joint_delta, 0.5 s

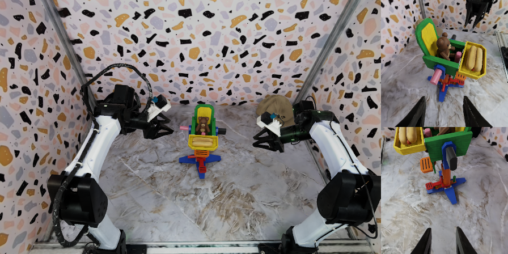R joints -5 95 88 -74 -52 -74, 330 -204 241, 19 78 -60, 96 -27 -4, 29. L joints -6 95 94 -57 54 50, 358 129 294, 22 -85 -48, -96 -27 3, 47. Camera -139 70 867, 65 -3 -76, -2 -100 3

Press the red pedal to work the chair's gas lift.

R500503514520478497501 L500500500500500500501
